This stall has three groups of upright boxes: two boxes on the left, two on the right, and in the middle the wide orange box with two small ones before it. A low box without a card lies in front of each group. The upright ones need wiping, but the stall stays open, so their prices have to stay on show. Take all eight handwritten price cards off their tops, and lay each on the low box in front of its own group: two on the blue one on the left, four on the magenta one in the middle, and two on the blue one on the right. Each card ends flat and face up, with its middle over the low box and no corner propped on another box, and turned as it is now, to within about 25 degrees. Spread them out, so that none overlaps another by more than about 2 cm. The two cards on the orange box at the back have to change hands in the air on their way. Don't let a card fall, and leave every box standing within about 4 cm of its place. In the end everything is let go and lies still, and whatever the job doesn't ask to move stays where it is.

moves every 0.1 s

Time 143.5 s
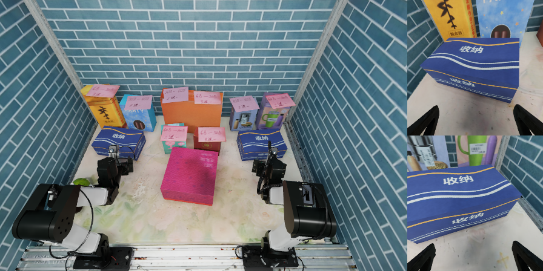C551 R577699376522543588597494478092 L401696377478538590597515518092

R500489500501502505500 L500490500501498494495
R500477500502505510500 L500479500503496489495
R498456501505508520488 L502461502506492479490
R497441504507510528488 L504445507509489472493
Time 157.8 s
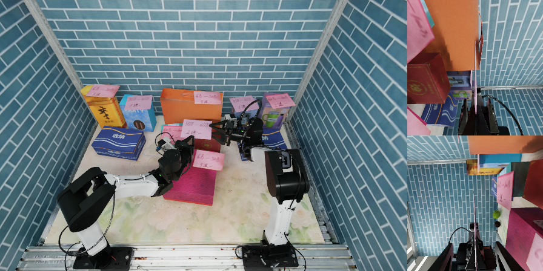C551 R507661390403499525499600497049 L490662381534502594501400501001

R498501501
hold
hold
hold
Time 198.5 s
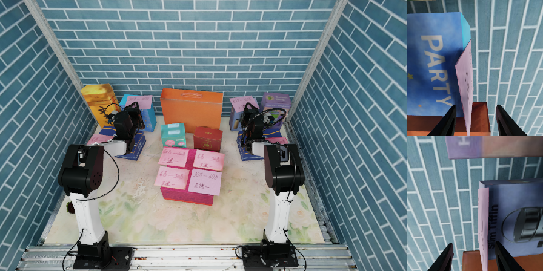C551 R555667433501504600497600496049 L420666433500504600500400504049

R500502499 L500502500
R500502499
R500502499
R500502499
R501502499
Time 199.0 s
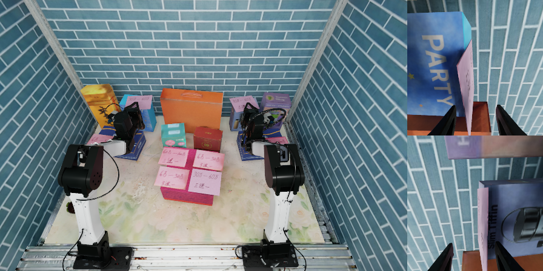C551 R555668433501504600497600496049 L420666433501504600500400504049

hold
hold
hold
hold
hold
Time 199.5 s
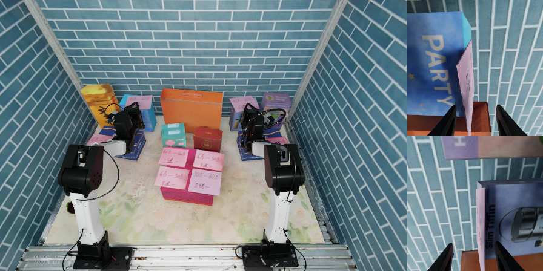C551 R555668433501504600497600496049 L420666433501504600500400504049

R500499500500500500460 L500501499500500501460
R500499500501500500460 L500500499500500501460
R500499500501500500470 L500501499500500500470
R500499500500500500490 L500501499500500500491
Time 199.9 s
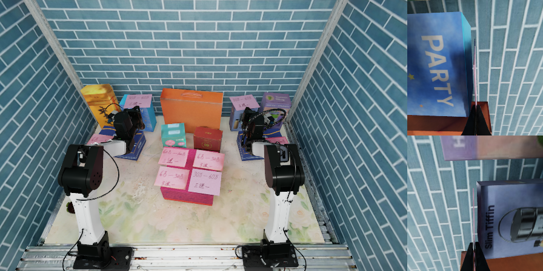C551 R555668433501504600497600496001 L420666433501504600501400504001

hold
hold
R499498500
R500484500 L500486499
R499470500 L500472499
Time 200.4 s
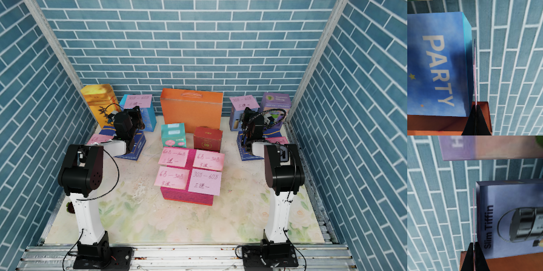C551 R555669433501506600497600494001 L420667433501505600501400505001

R500460482 L498462481500501500500
R501447463 L497450462501502500500
R502452437503501500500 L494453436502503500500
R502466423502502500500 L493462422503503500500
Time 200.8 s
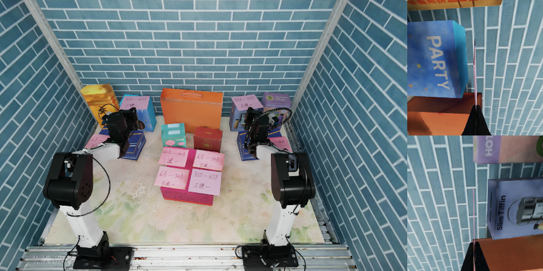C551 R556659420501506600497600494001 L419660420502508600501400508001

R502486417 L491480417502504500500
R504495418500503499500 L492492418501505500500
R504511426500505499500 L487511431500508500500
R506522434500506499500 L484526442501511500500
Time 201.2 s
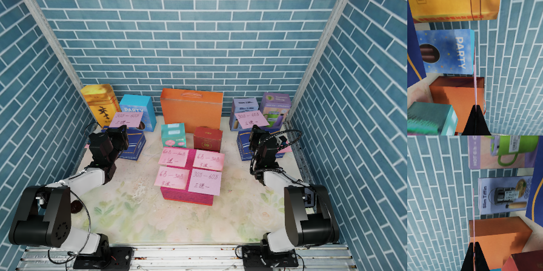C551 R557662393503510599498599490001 L413663394506512599501401512001

R509545459499508499500 L482545466500513500500
R512559479498509498500 L485557483500515500500
R510555495501508499500 L493548497503515500500
R508546500503507499500 L498541500506514500500
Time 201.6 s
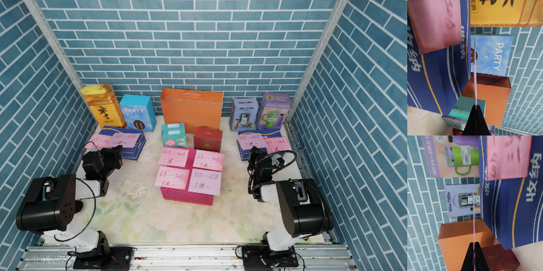C551 R560688384509523597499597477001 L405689387515523596500403523001

R504521502509505500500 L504518501510511501500
R502504504512504500500 L506503502512508502500
R501499501508503500500 L507499500508505501500
R501496499505502500500 L506496499505504500500
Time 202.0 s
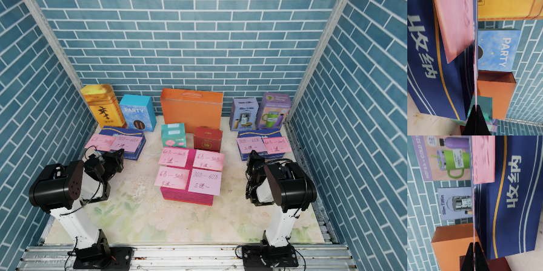C551 R560693385511516598498599484001 L405694388521516596502401516001

R501495499503502500500 L505495499503503500500
R501495499502502500500 L504494499502502500500
R501496500 L502494499
R501497499 L502494500
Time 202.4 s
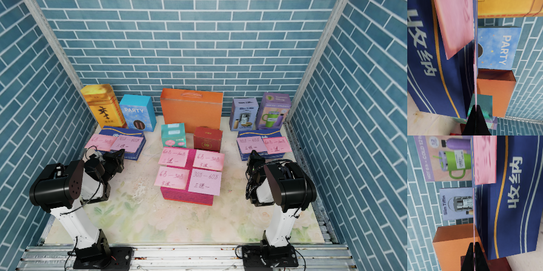C551 R561693385512515598498599485001 L406694387522516596502401516001

R500497500 L502495500
R499497500 L501495500
L501495500
L501496500
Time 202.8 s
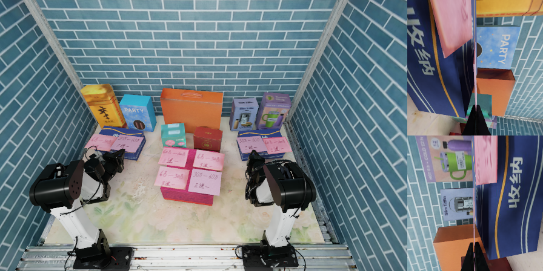C551 R561693384513515598498599485001 L406694387523515596502401515001

L500496500
L500497500
L500497500
L500497500
L500497501
L500498500
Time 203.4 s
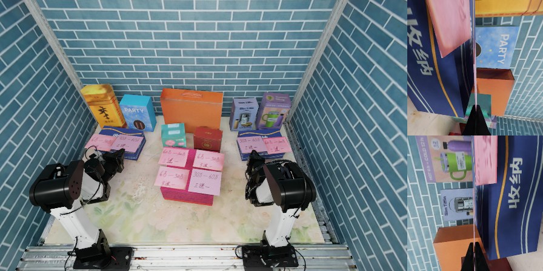C551 R561693384513515598498599485001 L406693387523515596502401515001

hold
hold
hold
R500500500501500500517 L500501500500500500517
R499501500501500500517 L499503500500500500517
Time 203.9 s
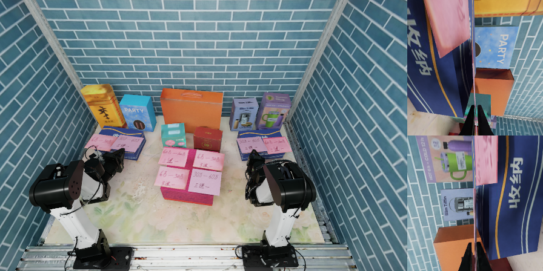C551 R561692384513514598498599486010 L406693387523514596502401514011

R500505500501500500530 L500506500500500500530
R500511500500500500518 L500510500500500500519
R501517500498500500524 L500515500499500499525
R501519499498500499516 L500520500498500499515
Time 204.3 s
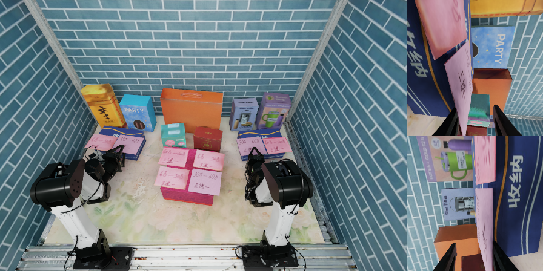C551 R560693385513513598498599487041 L406692388523512597503401511042

R500514490499500500508 L498518490497500499508
R498510480 L496513481
R497499471 L494502472
R497489467 L491490469
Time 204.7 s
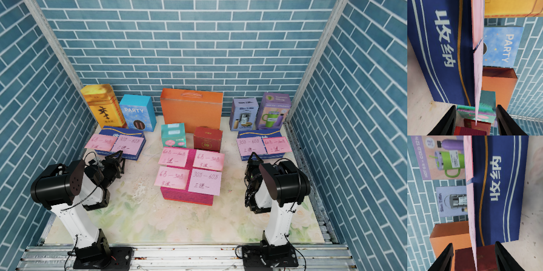C551 R559696378512515598498599485049 L405697381522515596502401515050

R499467475 L494467476
R501458482 L497457483
R502467489497502499500 L500467490498502500500
R502489491491502498500 L500486491493502498500
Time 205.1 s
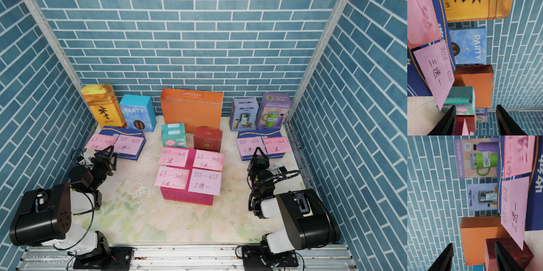C551 R558676372512502599496600499049 L404678375522504598504400503050

R502515496486501497500 L498510496488501497500
R501523500486501497500 L498518500488501497500
R501520502489501498500 L498515502491500498500
R501512502493501499500 L498510503494500499500
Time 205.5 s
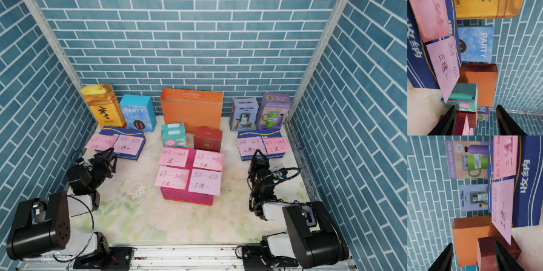C551 R559679370513512599498599488049 L404680373523512597502401512050

R501505503497500499500 L498505504497500500500
R500502503 L498502504
R500500503 L498501504
R501501502 L498503502
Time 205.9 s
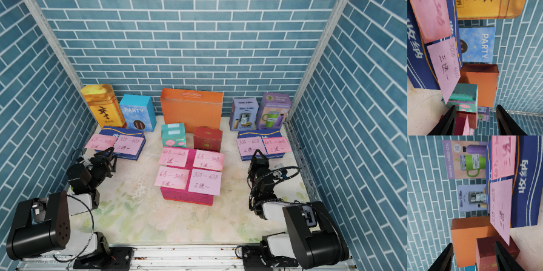C551 R559679371513513598498599487049 L404680374523513597502401512050

R501502501 L499504501
R501503501 L500504500
R500503500 L500503500
R499502500
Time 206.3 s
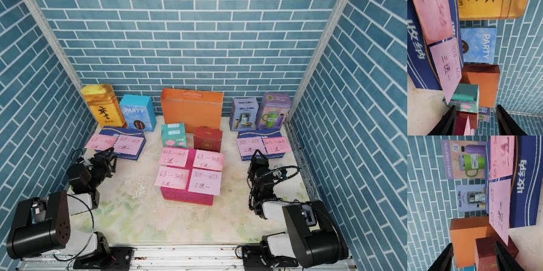C551 R558680371513514598498599486049 L403680374523514596502401513050

hold
hold
hold
hold
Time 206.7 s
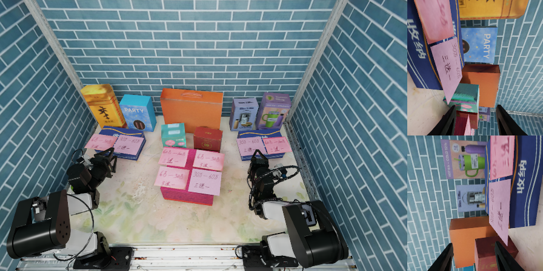C551 R558680371513514598499599486049 L403681374523514596502401514050

hold
hold
hold
hold
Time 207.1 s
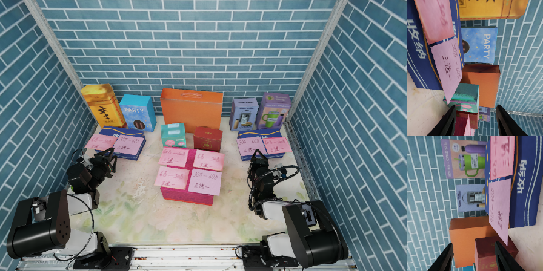C551 R558680371512514598499599486049 L403681374523514596502401514050

hold
hold
hold
hold
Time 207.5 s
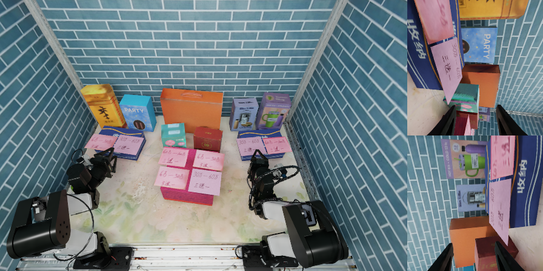C551 R558680371512514598499599486049 L403681374523514596502401514050

done
